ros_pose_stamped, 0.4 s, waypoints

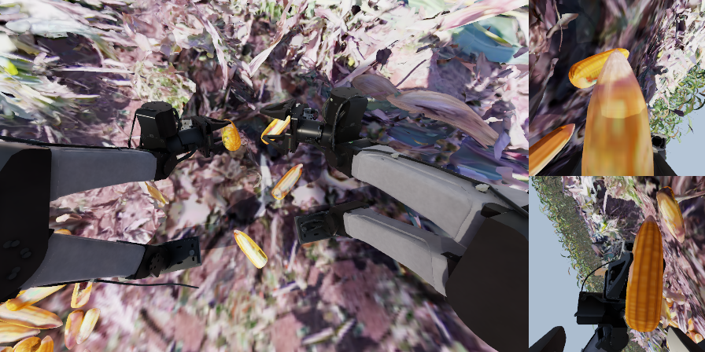R 284 -91 319, 48 83 -29, -45 -5 -89, 76. L 326 18 244, 35 -85 -40, 56 -15 82, 46. Camera 48 -14 715, 24 -11 -96, -18 -98 7
right_pose: {position: {x: 0.2842, y: -0.0908, z: 0.3188}, orientation: {x: -0.724, y: 0.348, z: -0.043, w: 0.594}}
right_gripper: {position: 0.0756}
left_pose: {position: {x: 0.3262, y: 0.0180, z: 0.2444}, orientation: {x: 0.759, y: 0.352, z: -0.022, w: 0.547}}
left_gripper: {position: 0.0463}

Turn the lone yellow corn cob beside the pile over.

right_pose: {position: {x: 0.2837, y: -0.0715, z: 0.3194}, orientation: {x: -0.709, y: 0.326, z: 0.013, w: 0.625}}
right_gripper: {position: 0.0753}
left_pose: {position: {x: 0.3433, y: 0.0050, z: 0.2819}, orientation: {x: 0.715, y: 0.320, z: -0.023, w: 0.621}}
left_gripper: {position: 0.0342}
